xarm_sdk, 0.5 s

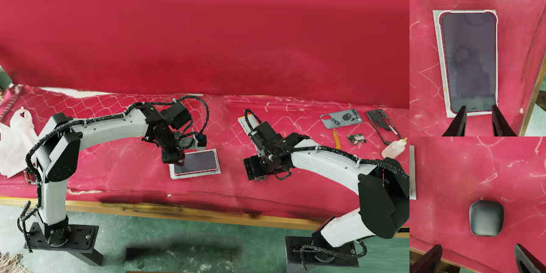R 233 -218 73, 26 12 -96, 31 -95 -3, 87. L 256 48 72, 0 -29 -96, -99 -16 5, 30. Camera -225 -58 935, 56 3 -83, 5 -100 0
right.set_servo_cartesian([232.8, -217.7, 73.0, -178.1, -16.7, 17.7])
right.set_gripper_position(783)
left.set_servo_cartesian([256.2, 47.6, 72.4, 177.0, -16.8, -79.8])
left.set_gripper_position(269)

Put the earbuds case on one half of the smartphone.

right.set_servo_cartesian([239.1, -230.8, 75.0, -180.5, -18.8, 15.4])
right.set_gripper_position(780)
left.set_servo_cartesian([262.0, 46.6, 84.5, 179.8, -18.6, -79.1])
left.set_gripper_position(261)
